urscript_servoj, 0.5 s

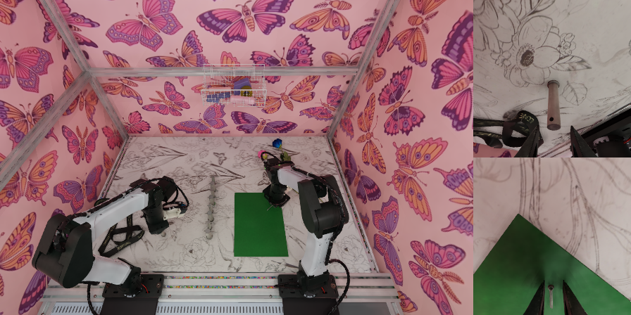R joints 15 108 66 -49 0 63, 313 -219 15, -1 0 -100, -75 -66 0, 18. L joints -24 82 51 -68 -6 34, 181 245 73, -10 16 -98, -85 -53 1, 31. Camera -126 -62 882, 63 1 -78, 0 -100 -1
servoj([0.2611, 1.8835, 1.1605, -0.8492, -0.0058, 1.1029]) # right
rq_move(205) # right
servoj([-0.4142, 1.4370, 0.8941, -1.1810, -0.1121, 0.5992]) # left
rq_move(168) # left

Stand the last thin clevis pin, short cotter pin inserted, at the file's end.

servoj([0.2600, 1.8900, 1.1515, -0.8290, -0.0062, 1.0971]) # right
rq_move(206) # right
servoj([-0.4101, 1.4577, 0.8613, -1.1181, -0.0995, 0.5574]) # left
rq_move(167) # left
